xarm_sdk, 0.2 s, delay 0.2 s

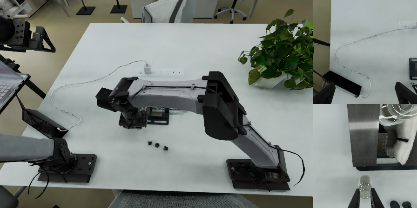R 155 104 34, 7 -1 -100, -3 -100 1, 18. L 280 395 318, 48 1 -87, 0 -100 -1, 95. Camera -83 5 563, 56 3 -83, 3 -100 -1
right.set_servo_cartesian([154.7, 103.6, 33.7, 179.7, -3.8, -1.8])
right.set_gripper_position(162)
left.set_servo_cartesian([279.8, 395.0, 318.5, -179.1, -29.0, -0.7])
left.set_gripper_position(850)

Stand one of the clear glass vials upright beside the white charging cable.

right.set_servo_cartesian([154.1, 102.7, 34.5, 179.5, -3.6, -1.8])
right.set_gripper_position(344)
